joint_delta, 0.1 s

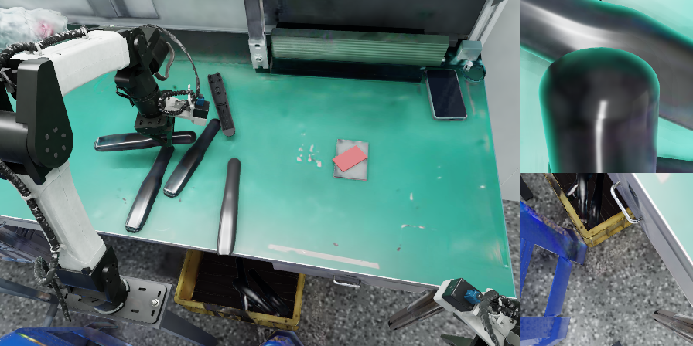R joints 102 28 27 -63 22 36, 35 -219 109, 29 49 -82, 87 -50 1, 36. L joints -1 111 83 -65 4 78, 344 350 73, -6 -6 -100, -98 -19 7, 34. Camera -83 -2 717, 48 17 -86, 19 -98 -9

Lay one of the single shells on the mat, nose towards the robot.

R500500500500500500499 L368426454505505587466
